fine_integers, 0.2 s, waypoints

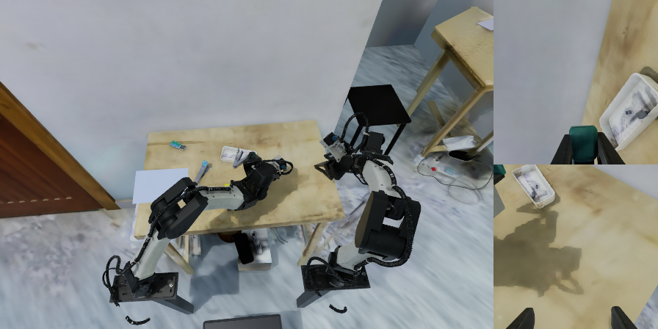R 357 -311 157, 55 55 -63, 70 -72 -2, 58. L 418 -66 123, 97 4 -23, -22 -20 -95, 20. Camera -166 -30 959, 55 -1 -84, -5 -100 -2
35673,-31078,15690,-23826,-9527,-11239,5772,41826,-6582,12330,-15547,12312,-11827,1968

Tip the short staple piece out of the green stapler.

35667,-31048,15661,-23829,-9542,-11212,5810,40325,-6500,13139,-18099,10620,-13273,0
